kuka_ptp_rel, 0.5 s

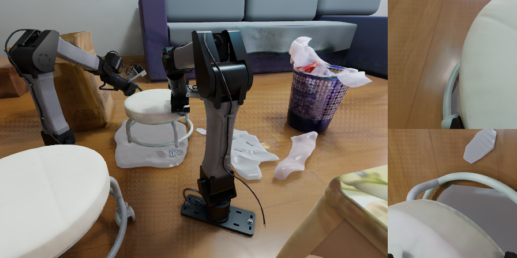R joints 42 90 75 -41 18 107, 328 -47 170, 58 13 -80, -75 -29 -59, 92. L joints 2 93 63 -18 39 33, 417 196 149, 54 -60 -59, -73 -69 2, 0. Camera -361 -340 488, 81 29 -50, 34 -94 0

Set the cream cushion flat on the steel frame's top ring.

R: PTP_REL {A1 -2.34, A2 -5.22, A3 -1.83, A4 -2.80, A5 -1.60, A6 -2.00}
R: GRIP(91.8)
L: PTP_REL {A1 1.63, A2 -1.40, A3 2.96, A4 -2.60, A5 -1.41, A6 -2.93}
